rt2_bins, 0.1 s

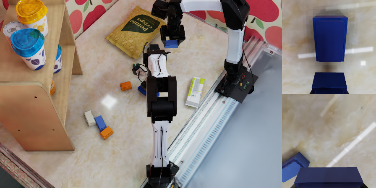R 317 -258 84, 0 1 -100, -77 -64 0, 63. L 238 -1 46, -2 1 -100, -12 -99 -1, 31. Camera -135 607 1170, 31 -43 -85, -80 -59 1

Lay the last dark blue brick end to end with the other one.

0 128 128 128 128 128 128 117 128 128 126 128 128 128 205
